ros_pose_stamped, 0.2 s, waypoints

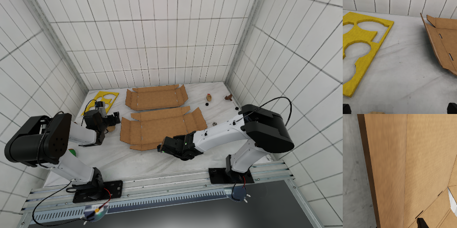R 192 -80 33, 70 1 -71, 71 5 70, 29. L 392 306 81, 93 -3 -37, 1 -100 9, 92. Camera -164 -1 675, 66 -7 -75, -11 -99 0
right_pose: {position: {x: 0.1925, y: -0.0798, z: 0.0333}, orientation: {x: 0.637, y: 0.671, z: 0.264, w: 0.272}}
right_gripper: {position: 0.0293}
left_pose: {position: {x: 0.3923, y: 0.3061, z: 0.0806}, orientation: {x: 0.827, y: 0.028, z: 0.560, w: 0.036}}
left_gripper: {position: 0.0922}

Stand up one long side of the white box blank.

right_pose: {position: {x: 0.1921, y: -0.0794, z: 0.0335}, orientation: {x: 0.639, y: 0.671, z: 0.264, w: 0.268}}
right_gripper: {position: 0.0099}
